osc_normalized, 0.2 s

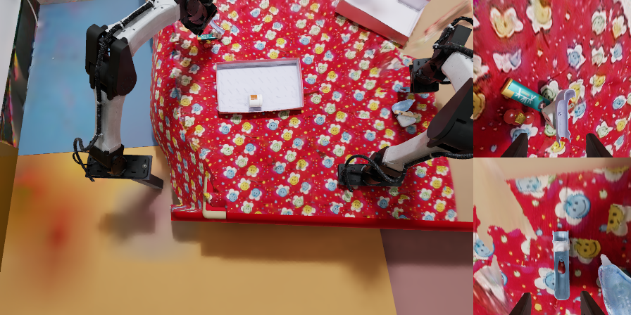R 305 -553 70, 23 -22 -95, -97 -6 -22, 41. L 480 144 119, 47 -10 -88, 66 -62 43, 45. Camera -161 10 917, 22 1 -98, 4 -100 -1

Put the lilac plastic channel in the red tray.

[0.001, 0.000, 0.002, 0.000, 0.000, 0.000, 0.12, -0.003, 0.000, 0.003, 0.000, 0.000, 0.000, 0.05]
